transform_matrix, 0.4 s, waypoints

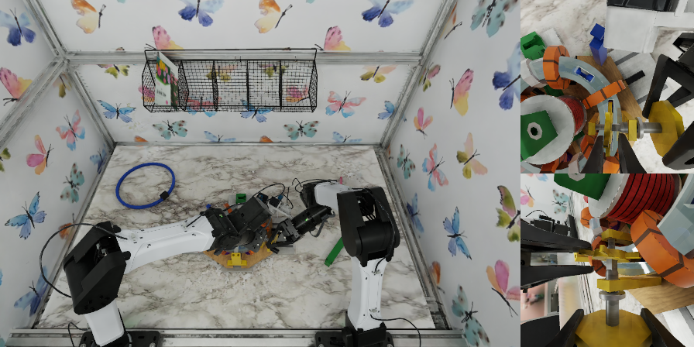R 259 -98 81, -37 80 -47, 47 -27 -84, 56. L 277 -42 110, 45 -26 -86, -49 -87 1, 15. Camera -122 -60 883, 63 0 -78, 0 -100 0
right matrix: 0.801 0.472 -0.369 0.259 0.530 -0.272 0.803 -0.098 0.279 -0.839 -0.468 0.081; gripper: 0.056
left matrix: 0.745 -0.495 0.447 0.277 -0.419 -0.869 -0.262 -0.042 0.518 0.008 -0.855 0.110; gripper: 0.015

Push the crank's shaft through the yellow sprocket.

right matrix: 0.804 0.463 -0.373 0.258 0.531 -0.275 0.801 -0.098 0.268 -0.842 -0.467 0.083; gripper: 0.015
left matrix: 0.751 -0.488 0.445 0.274 -0.421 -0.873 -0.246 -0.038 0.509 -0.002 -0.861 0.101
